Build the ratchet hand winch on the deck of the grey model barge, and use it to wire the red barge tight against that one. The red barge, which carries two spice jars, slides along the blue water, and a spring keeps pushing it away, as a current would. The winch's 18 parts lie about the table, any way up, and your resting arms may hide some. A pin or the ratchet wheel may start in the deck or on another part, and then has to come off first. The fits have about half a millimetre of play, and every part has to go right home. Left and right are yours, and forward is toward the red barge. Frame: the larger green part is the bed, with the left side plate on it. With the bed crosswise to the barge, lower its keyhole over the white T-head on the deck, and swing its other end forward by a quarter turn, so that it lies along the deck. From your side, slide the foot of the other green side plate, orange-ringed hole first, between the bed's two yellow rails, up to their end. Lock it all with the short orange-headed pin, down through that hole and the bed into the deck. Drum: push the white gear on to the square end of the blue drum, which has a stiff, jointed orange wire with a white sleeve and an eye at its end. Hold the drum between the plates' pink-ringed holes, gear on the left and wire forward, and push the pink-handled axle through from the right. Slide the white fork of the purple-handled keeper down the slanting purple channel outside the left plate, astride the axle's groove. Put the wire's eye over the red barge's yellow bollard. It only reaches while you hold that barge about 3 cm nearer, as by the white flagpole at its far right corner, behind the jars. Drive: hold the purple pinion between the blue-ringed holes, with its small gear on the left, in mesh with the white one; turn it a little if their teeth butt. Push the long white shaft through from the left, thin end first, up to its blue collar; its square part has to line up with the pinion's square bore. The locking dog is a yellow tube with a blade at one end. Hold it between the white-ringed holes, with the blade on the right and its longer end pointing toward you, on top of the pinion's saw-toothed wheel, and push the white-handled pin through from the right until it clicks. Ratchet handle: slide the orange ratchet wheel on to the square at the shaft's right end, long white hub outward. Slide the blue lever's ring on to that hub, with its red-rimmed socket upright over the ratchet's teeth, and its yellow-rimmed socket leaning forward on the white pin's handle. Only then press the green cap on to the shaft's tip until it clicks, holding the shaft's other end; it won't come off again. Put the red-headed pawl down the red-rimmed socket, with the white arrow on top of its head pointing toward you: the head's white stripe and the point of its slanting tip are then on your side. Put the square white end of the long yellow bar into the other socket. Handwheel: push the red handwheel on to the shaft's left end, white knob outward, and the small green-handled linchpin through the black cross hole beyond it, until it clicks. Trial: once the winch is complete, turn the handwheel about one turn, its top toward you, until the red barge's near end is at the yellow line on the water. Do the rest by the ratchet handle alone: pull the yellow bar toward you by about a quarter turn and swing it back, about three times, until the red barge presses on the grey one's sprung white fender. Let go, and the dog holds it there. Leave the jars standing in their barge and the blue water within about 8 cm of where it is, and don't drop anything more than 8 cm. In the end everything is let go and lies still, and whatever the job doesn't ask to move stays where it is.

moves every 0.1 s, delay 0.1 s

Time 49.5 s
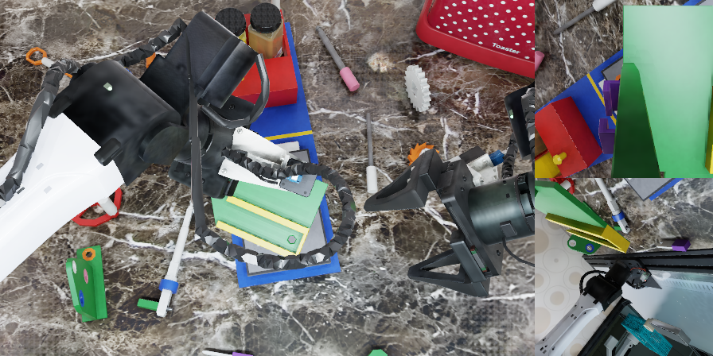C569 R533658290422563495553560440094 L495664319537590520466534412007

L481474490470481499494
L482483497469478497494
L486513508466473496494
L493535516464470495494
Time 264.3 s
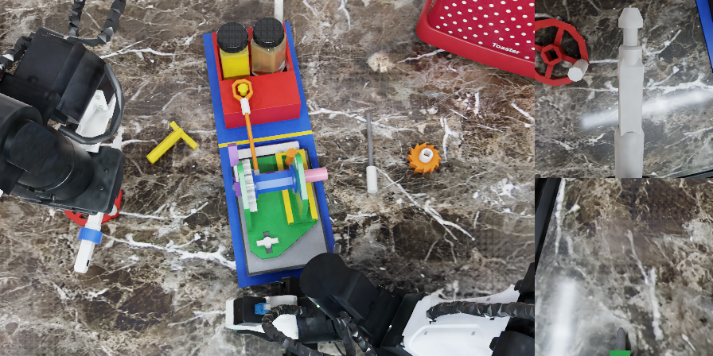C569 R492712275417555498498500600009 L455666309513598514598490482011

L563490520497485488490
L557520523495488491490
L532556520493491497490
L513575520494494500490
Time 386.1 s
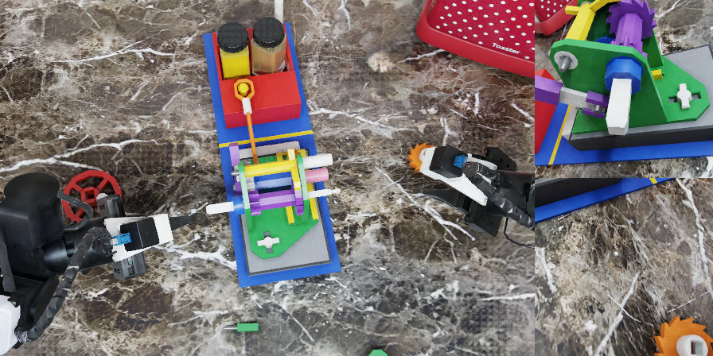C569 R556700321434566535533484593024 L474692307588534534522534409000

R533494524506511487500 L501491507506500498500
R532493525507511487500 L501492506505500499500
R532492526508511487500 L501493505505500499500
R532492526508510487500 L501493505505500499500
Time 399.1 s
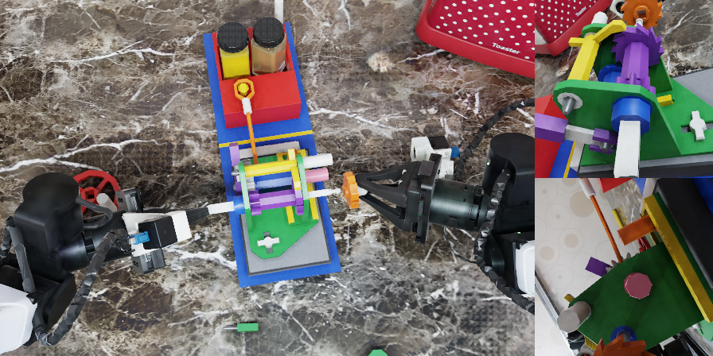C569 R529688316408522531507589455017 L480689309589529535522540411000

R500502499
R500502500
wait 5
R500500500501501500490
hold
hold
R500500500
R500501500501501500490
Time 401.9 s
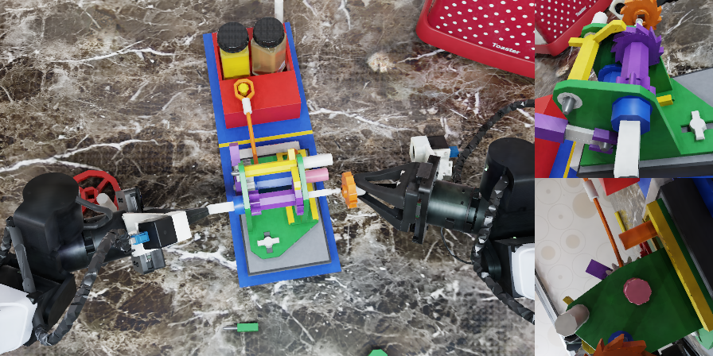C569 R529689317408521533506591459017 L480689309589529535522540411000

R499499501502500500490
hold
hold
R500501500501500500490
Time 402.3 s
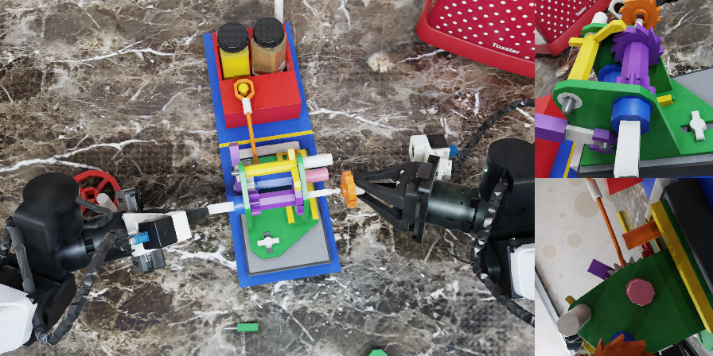C569 R529689317408520533506592460017 L480689309589529535522540411000

hold
R499501500502500500490
hold
hold
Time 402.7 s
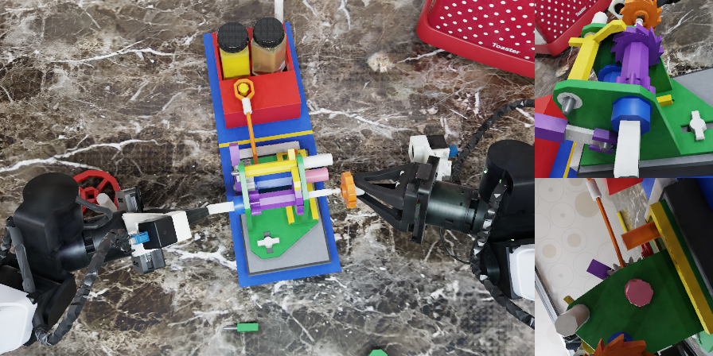C569 R529689317408520533506592461017 L480689309589529535522540411000

hold
R500500501501500500490
hold
R499501500
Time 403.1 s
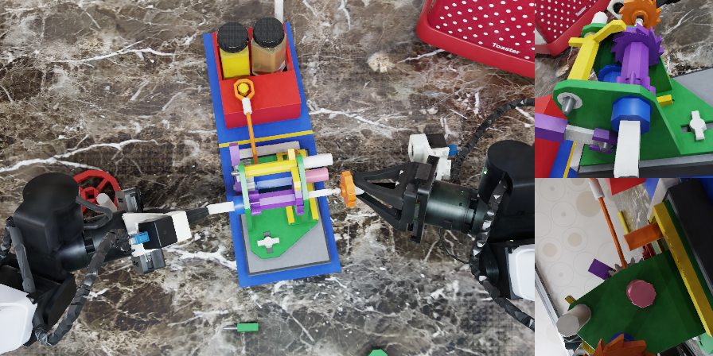C569 R528689317408519533506592462017 L480689309589529535522540411000

hold
hold
hold
hold
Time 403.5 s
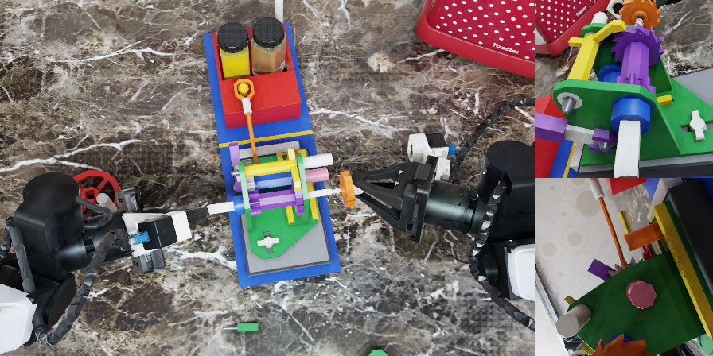C569 R528689317408519533506593463017 L480689309589529535522540411000

R500501500500500501490
R500500500
hold
R500497500
R501497500501500502490
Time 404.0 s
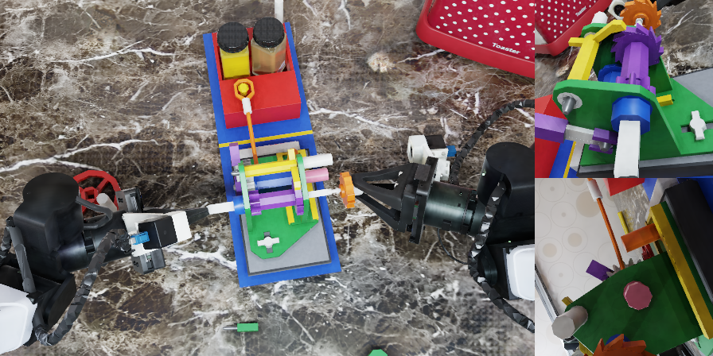C569 R528690317408519533505593462017 L480689309589529535522540411000

R501498500
hold
hold
R501500500499500501490
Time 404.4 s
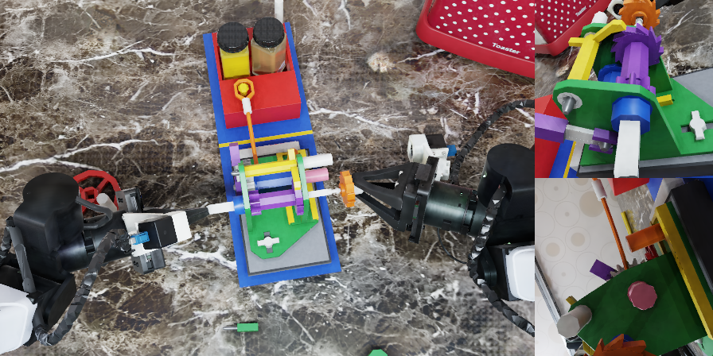C569 R528689317408517534504593463017 L480689309589529535522540411000

hold
R500501499
R499501499
R498501500
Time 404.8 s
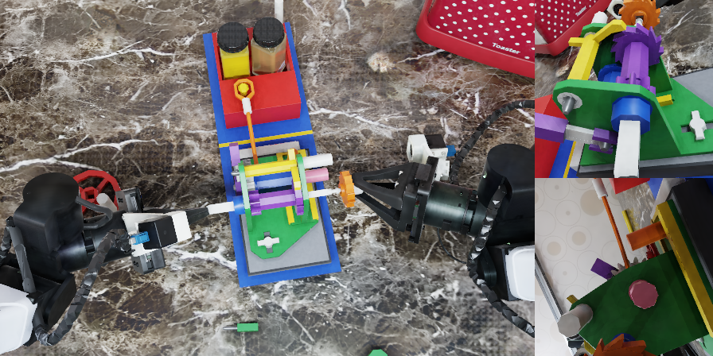C569 R528689317407517534503593463017 L480689309589529535522540411000

R497501500
R497501501
R495500500
R494500500
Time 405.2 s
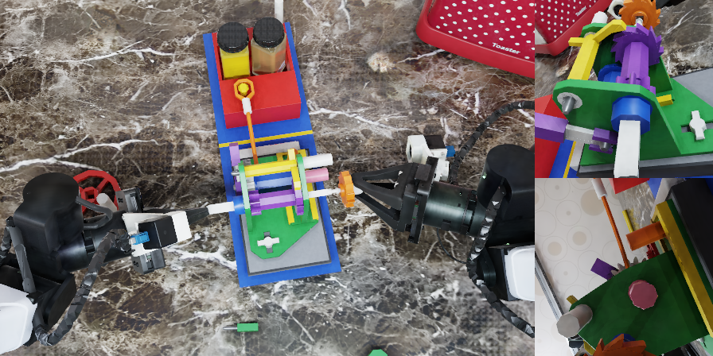C569 R528689317407517533503593462017 L480689309589529535522540411000

R493500501
R493501500
R493501500
R494500500
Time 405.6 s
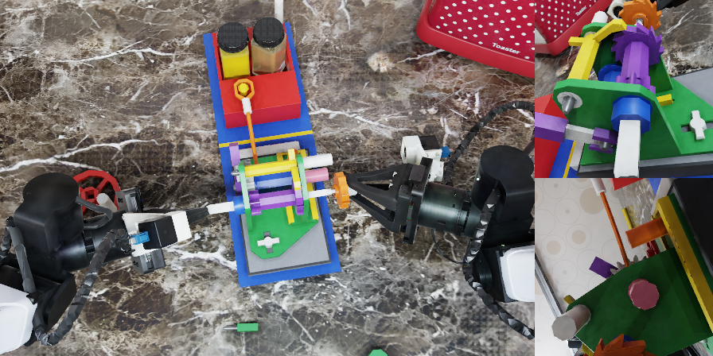C569 R526689317407517533503593462017 L480689309589529535522540411000

R495501500
R495501501
R495501501
R494500500
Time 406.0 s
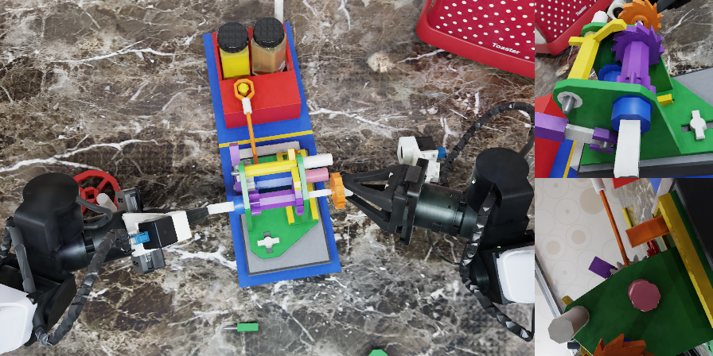C569 R525689317407517533503593462017 L480689309589529535522540411000

R493501499
R494501499
R496501500
R497501500
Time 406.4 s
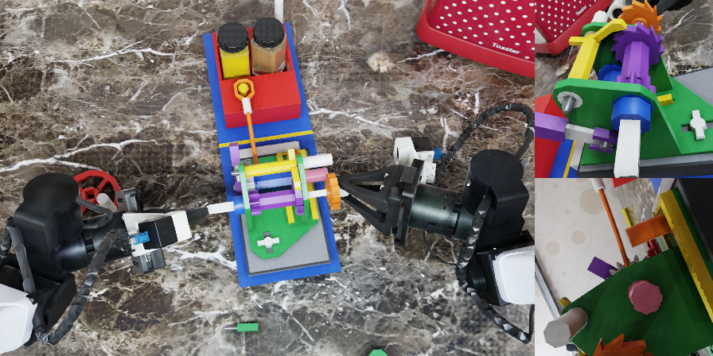C569 R523689316407517534503593463017 L480689309589529535522540411000

R498501500
R498501500
hold
hold
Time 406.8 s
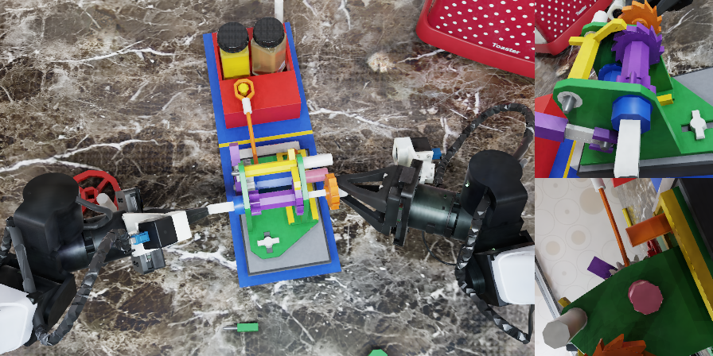C569 R523689316407517534503593463017 L480689309589529535522540411000

hold
hold
R495500500
R491499500500501501490
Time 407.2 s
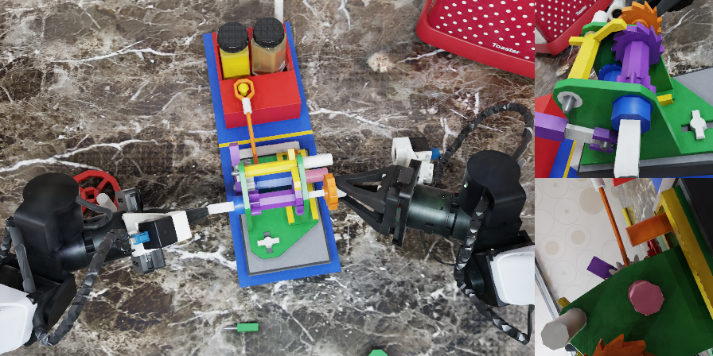C569 R523689316407517534503593463017 L480689309589529535522540411000

R487499499
R486499497500500501490
R487499495499498501490
R488499494499497501490
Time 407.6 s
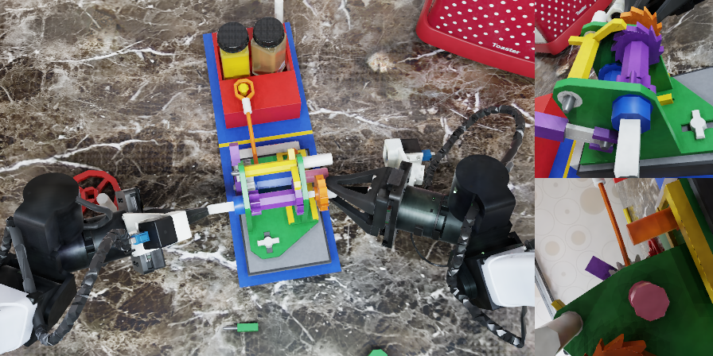C569 R519689316408516535503593463017 L480689309589529535522540411000

R491499494499497501490
R492499494499497501490
R493499494499496501490
R493499495499496501490
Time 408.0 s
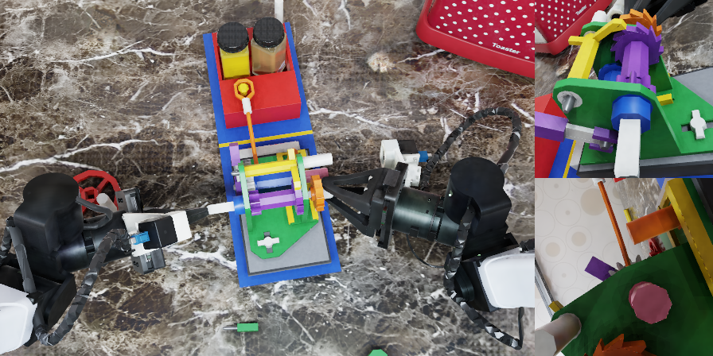C569 R518689316408516535502593463017 L480689309589529535522540411000

R493499495499496501490
R494499495499496501490
R494499494499496500490
R494499495499496500490
R494499495499496500490
R494499495499496500490
R494499495499496500490
R494499495499496500490
R494499494499496500490
R498500498500498500490
R502500502500500500490
R500500500500499500490
R499499497500497500490
R497500496499497500490
R495500494499496500490
R495500494498496500490
R496500495497497500490
R496500495497497500490
R496501495497497499490
R495501495496497499490
R495501495496497499490
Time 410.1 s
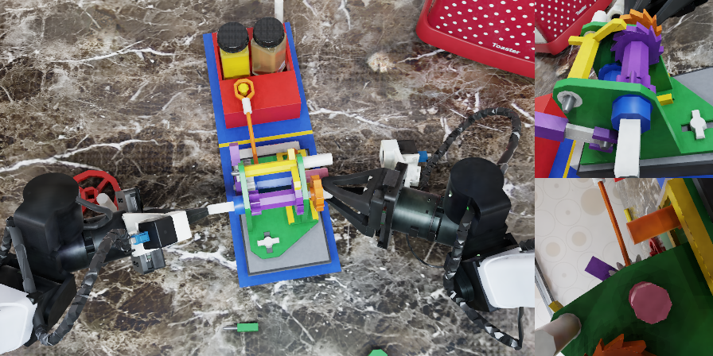C569 R518689316408516535502593463017 L480689309589529535522540411000

R495501495497497499490
R496501495498497499490
R497500495500497499490
R497500495501496499490
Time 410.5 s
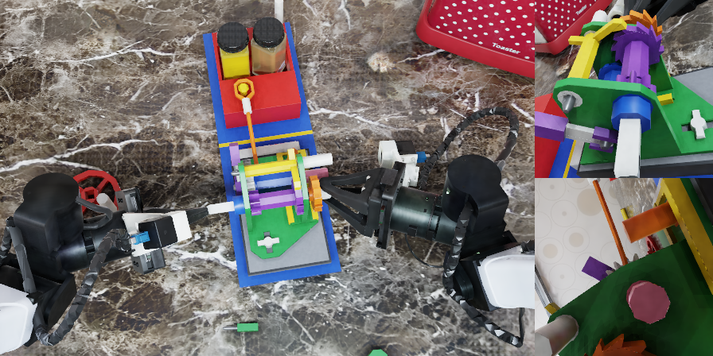C569 R518689316408518534503592461017 L480689309589529536522540411000

R498499496502496500490
R499499496503496500490
R499499496504497501490
R500499496504496501490
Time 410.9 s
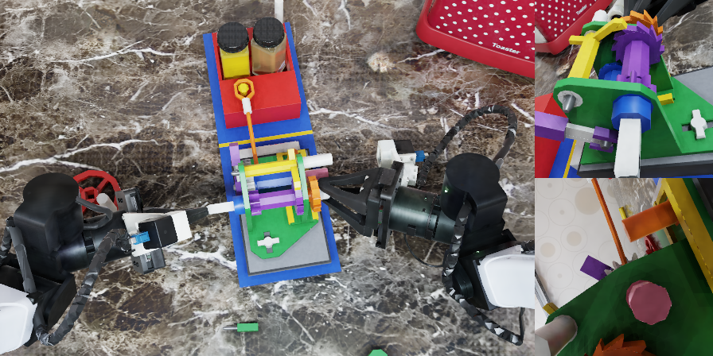C569 R517689316408519534504592461017 L480689309589529536522540411000

R500499496504497501490
R500499496504497502490
R501499496505497502490
R501498496505496502490
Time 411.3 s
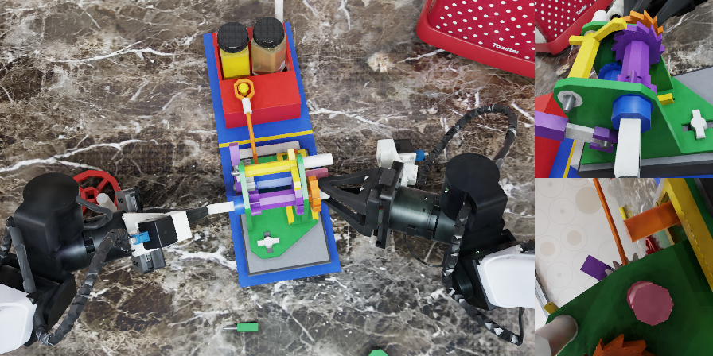C569 R517689316408518534504593463017 L480689309589529536522540411000

R501498496504496502490
R501498496504497502490
R501498496504497502490
R501498496503497502490
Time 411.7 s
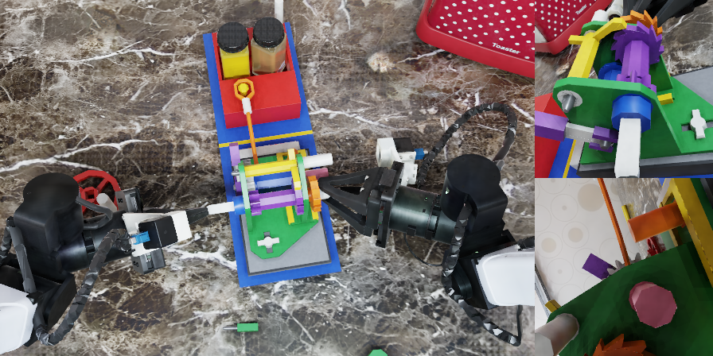C569 R517689316407516534504594465017 L480689309589529536522540411000

R501498496502497502490
R501498496502498502490
R500498497
R500498497
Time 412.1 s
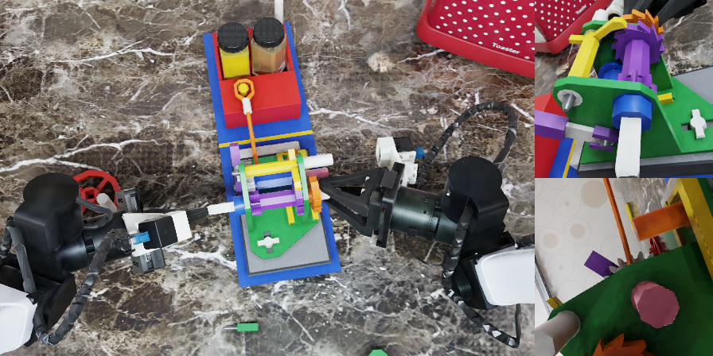C569 R518689315407515533503595468017 L480689309589530535522540411000

R500498498
R500498498
R500498498
R500498498
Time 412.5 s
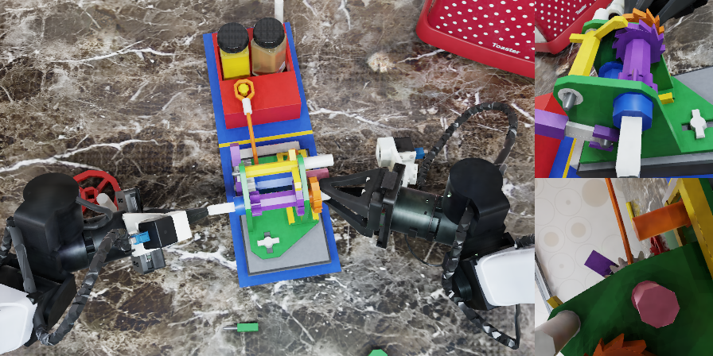C569 R518689315407514533503595468017 L480689309589530536522540411000

R500499498
R500499498
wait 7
R499499499
R499499499500500502490
R499499499499500502490
R499499500498500502490
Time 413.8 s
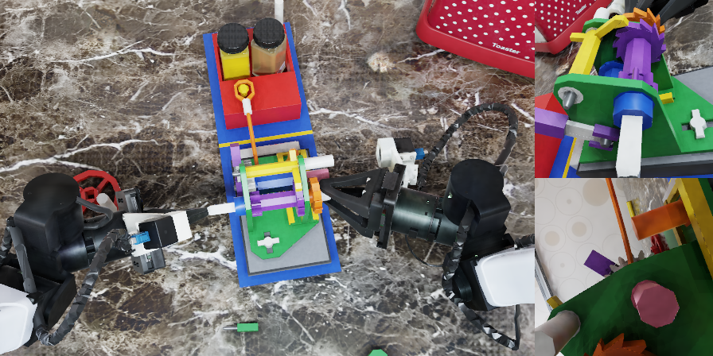C569 R518689315406513533502595469017 L480689309589530536522540411000

R498499499497500501490
R497500499496501501490
R497500499495501501490
R497500499496501500490
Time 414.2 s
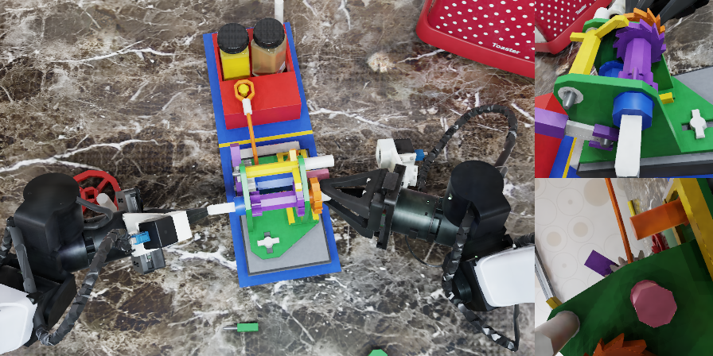C569 R518689315406513533502594467017 L480689309589530536522540411000

R497500499496501500490
R497500500496501499490
R497500500495501499490
R497500500495501499490
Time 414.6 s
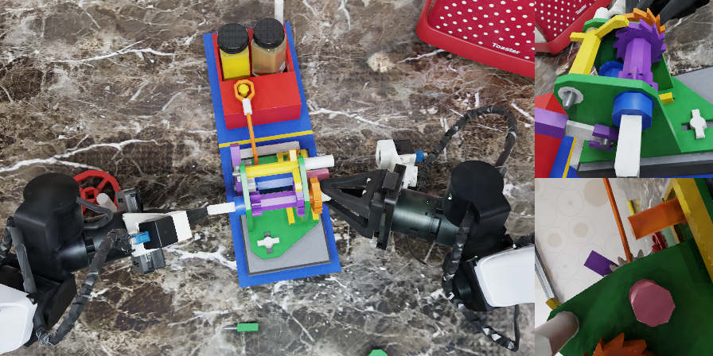C569 R518689315406513533501594466017 L480689309589530536522540411000

R497500500496502499490
R497500500496502499490
R497500500496502498490
R497500500496502498490
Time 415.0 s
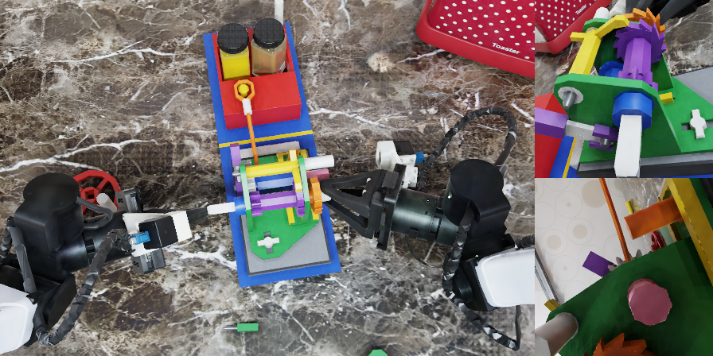C569 R518689315407514533501593463017 L480689309589530536522540411000

R497501500496501498490
R497501501497501498490
R497501501497501498490
R497501500498501498490
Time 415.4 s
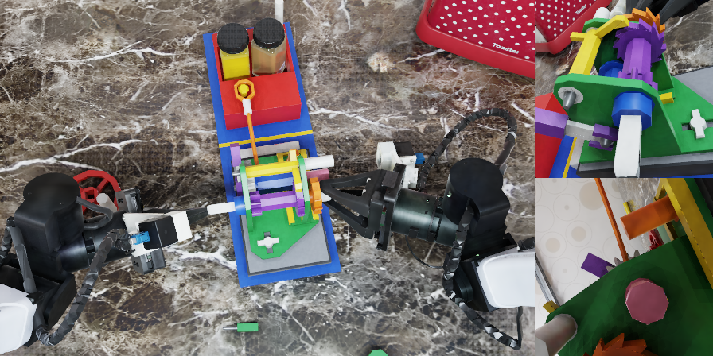C569 R518689315407515533502592461017 L480689309589530536522540411000

R496501500498501498490
R496500500499500497490
R496500500500500498490
R496499500502499498490
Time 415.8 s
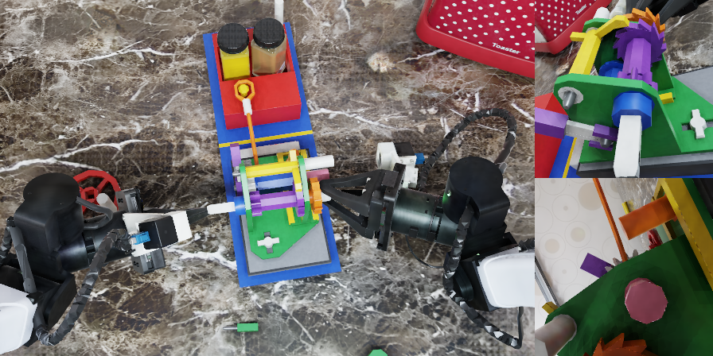C569 R518689315407516533502592460017 L480689309589530536522540411000

R496499500503499498490
R496499500504499499490
R496499500504499499490
R497499500504499499490
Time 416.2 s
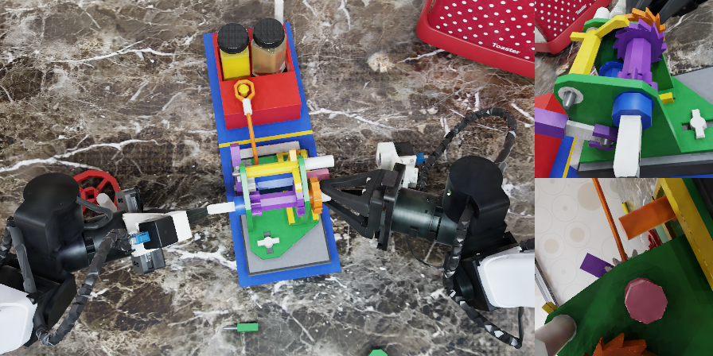C569 R518689315407516533502592460017 L480689309589530536522540411000

R496499500504500499490
R496499500504500499490
R496499501503500499490
R496500502
R496501502
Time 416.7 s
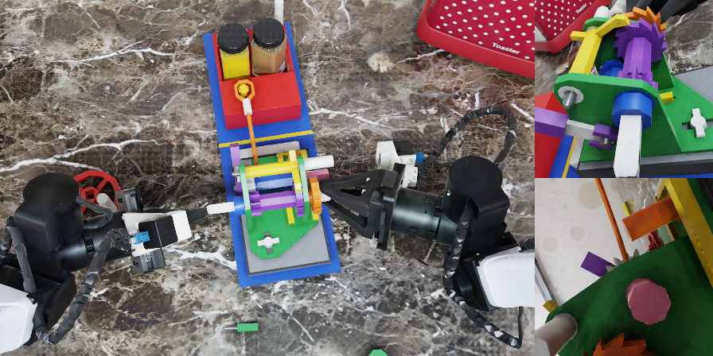C569 R518689315407516533503593462017 L480689309589530536523540411000

R496500502
R496500501
R497500501
R497500501
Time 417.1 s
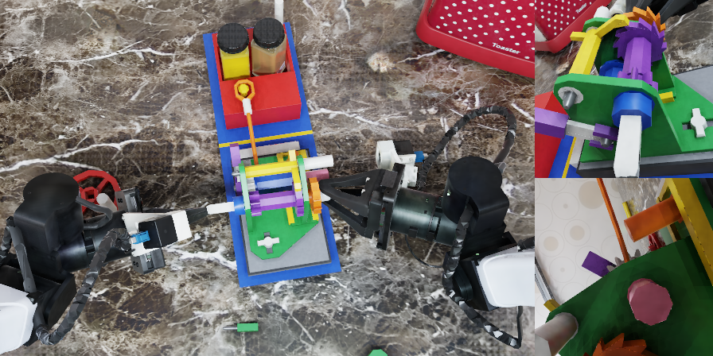C569 R518689315407516533503593463017 L480689309589530536523540411000

R497500501
R497500501
R497500501
R497500501
R497500501
R497500501
R497500501
R497500501
R499501501500501500528
R502502502499501500528
R504502502499501499522
R507503504498502499500 L501499499
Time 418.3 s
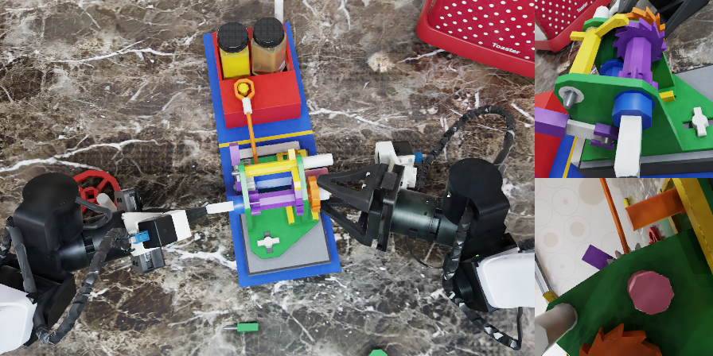C569 R517689314406515531503593464043 L480689310588530536523540411000

R512504502498502498500 L501499499
R517505500497503498500
R528508507500508494500
R538511518502514490500
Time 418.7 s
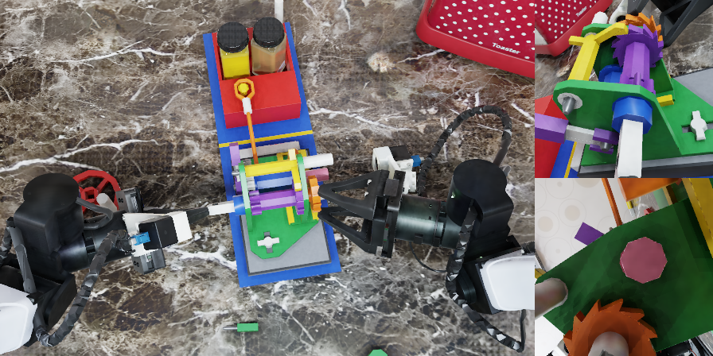C569 R518688310404514524504593464043 L480689309589529535522540411000

R554519540507523480500 L499502500
R564525555512529472500 L499502500
R578528563515532462500 L499502500
R589529564516532455500
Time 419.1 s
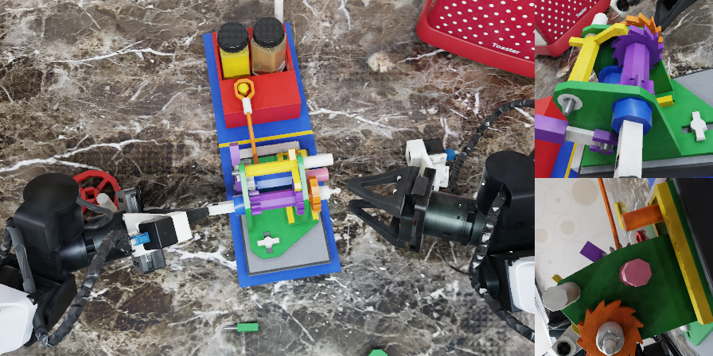C569 R529690315409521534512596473043 L480689309589529535522541411000

R600528557513529449500
R607528547509526445500
R612527534503521442500
R615526523498517440500
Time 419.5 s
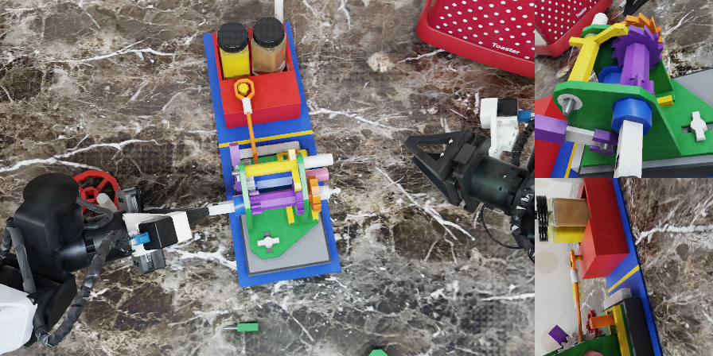C569 R552692331430542558543589486043 L480689309589529535522541411000

R618523511491511440500
R620523500484506441500
R618523488477502444500
R615520477472498447500
